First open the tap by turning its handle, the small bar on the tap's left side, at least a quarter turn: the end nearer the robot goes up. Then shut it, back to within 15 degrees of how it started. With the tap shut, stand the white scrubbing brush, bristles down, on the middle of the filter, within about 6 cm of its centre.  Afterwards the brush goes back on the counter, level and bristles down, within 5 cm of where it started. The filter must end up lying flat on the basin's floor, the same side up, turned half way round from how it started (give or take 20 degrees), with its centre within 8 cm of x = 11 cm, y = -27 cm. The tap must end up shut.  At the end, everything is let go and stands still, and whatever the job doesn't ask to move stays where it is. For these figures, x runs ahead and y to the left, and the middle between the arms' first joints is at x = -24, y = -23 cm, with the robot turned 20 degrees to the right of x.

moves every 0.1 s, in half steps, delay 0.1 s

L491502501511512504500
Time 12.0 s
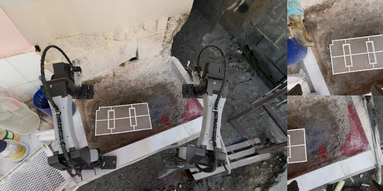C559 R561670355496589546600502504093 L425669352500588547600499502093

L482506505522522509500
L475504505533532514494
L479492513544538520494
L482482519549542523489
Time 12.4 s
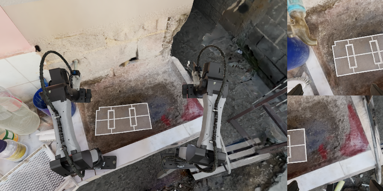C559 R561670355496589546600502504093 L421673351500586551600502496089

L482482524550544528492
L482480526549544532489
L484480526548544534493
L485476527547544537490
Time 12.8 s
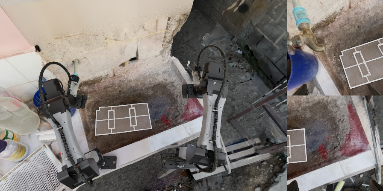C559 R561670355496589546600502504093 L416675351501575566597515482076

L486476525547542539493
L487474523545540543490
L485476521545538545493
L486472519544536547491
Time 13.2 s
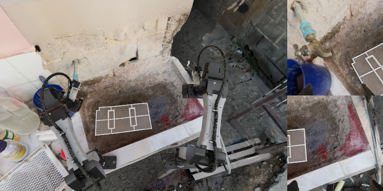C559 R561670355496589546600502504093 L412677353501563578589534471063

L486472519544534549494
L486472519543534551493
L487472517542532553495
L487472515540530554500
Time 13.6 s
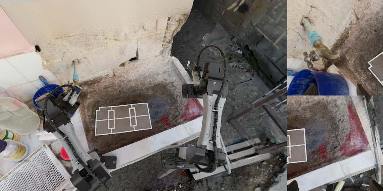C559 R561670355496589546600502504093 L409678354500550587576556468054

L490470514539528556500
L490470514539528558500
L488472513536526559500
L488472511536524559500
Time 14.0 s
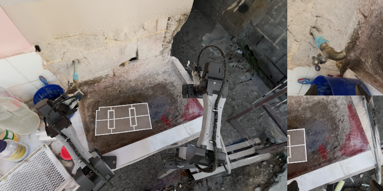C559 R561670355496589546600502504093 L405679355499537593557576470052

L488472511534522561500
L489474509532522560500
L489474509531520562500
L494478506523516547500
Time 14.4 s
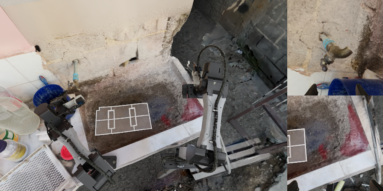C559 R561670355496589546600502504093 L402678356499525597533591477052

L496480507522514544500
L496480507521514546500
L494486505517510539500
L494490506518510543500
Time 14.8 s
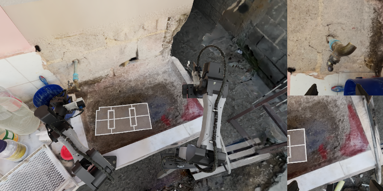C559 R561670355496589546600502504093 L400678358500516599513598484052

L495488509519510548500
L496490507517510541500
L499488504513506527500
L502482499509506517500
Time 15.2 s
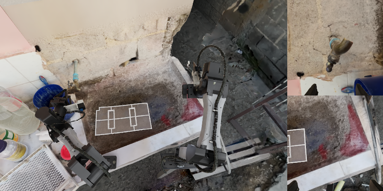C559 R561670355496589546600502504093 L398678359501510599495599490052

L505486497507504511500
L505492497505504506500
L505494497
L502498499
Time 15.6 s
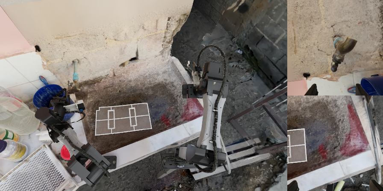C559 R561670355496589546600502504093 L398677359501507600490599493052

L502500499
hold
hold
hold
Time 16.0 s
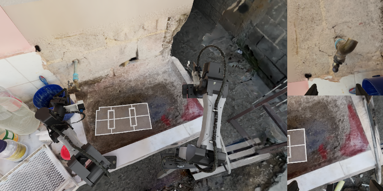C559 R561670355496589546600502504093 L399676359502506600489599494052

hold
L500502519
L502502536
L500502548498498499500
L497494549
L491480543501494504500
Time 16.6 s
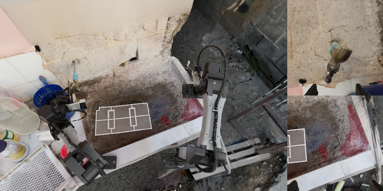C559 R561670355496589546600502504093 L400679363505508600491599492052

L488474538505494506500
L488476526505494506495
L489480515503496503495
L491478510503496503492
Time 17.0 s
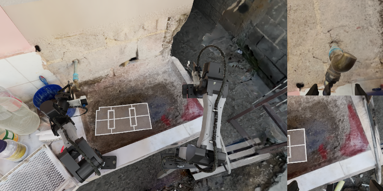C559 R561670355496589546600502504093 L400680368504510599491599491049

L493478510505498504492
L493480508503498503492
L495482509503498503492
L496484507503498503492
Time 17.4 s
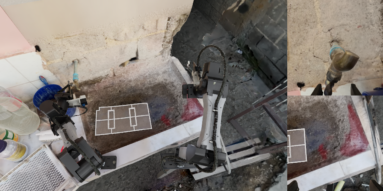C559 R561670355496589546600502504093 L399679368503509600490599492038

L498492506502498501492
L499498504500498500492
L499498502500500500492
L500498500500500500492
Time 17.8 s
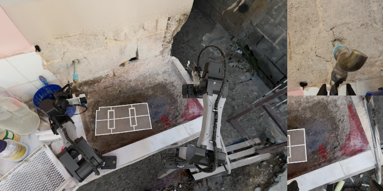C559 R561670355496589546600502504093 L399677369502508600489599492026

L500500500500500500492
L500502500501500498492
L501502498501500498492
L501502498501500498493
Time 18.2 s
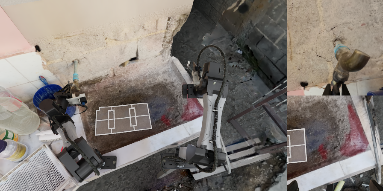C559 R561670355496589546600502504093 L399677369502508600489599493016

L501504498499500498494
L501504498499500498495
L501504498499500498495
L502502499486498490506
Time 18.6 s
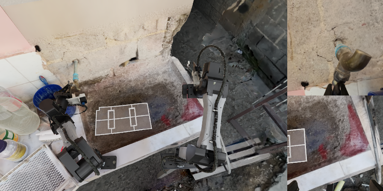C559 R561670355496589546600502504093 L399676369502507600488599493013

L504500501473496479500
L504500501463494470500
L504500501459492464500
L504500501459490464500
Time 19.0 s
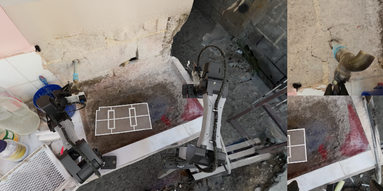C559 R561670355496589546600502504093 L399676369502516599496599484013

L506498502459488462500
L504498501462488461500
L505498504462486461500
L505498504464486460500
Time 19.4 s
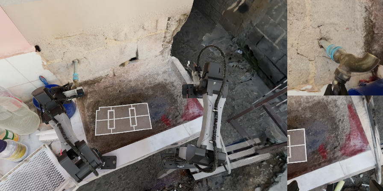C559 R561670355496589546600502504093 L399676369502536593514592464013

L505498504464484460500
L505496506469482459500
L505496506469480459500
L506496506471478458500
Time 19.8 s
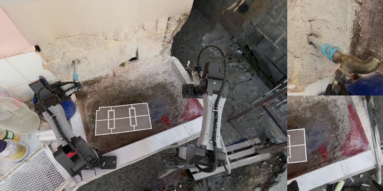C559 R561670355496589546600502504093 L399675370503553585534579449013

L506496508471478458500
L505496510473474458500
L505496510474474461500
L505496512476472461500
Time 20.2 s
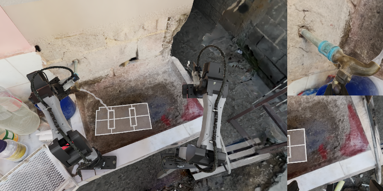C559 R561670355496589546600502504093 L399675370505567574557559442012

L505496512476470461500
L504496514476468461500
L502498515478466464500
L502498515479464464500
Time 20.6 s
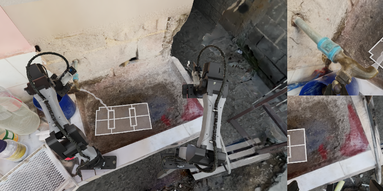C559 R561670355496589546600502504093 L399674371507576564574539446012

L501498517479462466500
L500500519478462468500
L499500518478460470500
L498502520479458473500
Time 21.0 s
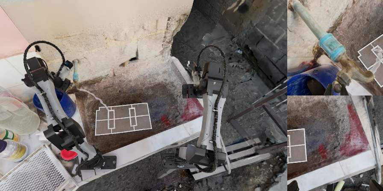C559 R561670355496589546600502504093 L399674372508584554588519457012

L498504520480458475500
L499504518489470482500
L499504516495482488500
L499502516500490494500
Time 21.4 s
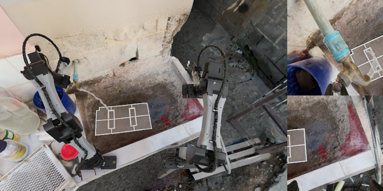C559 R561670355496589546600502504093 L399674372508588546596506472012

L499502516501496496500
L499502516
L500502515
L500502515
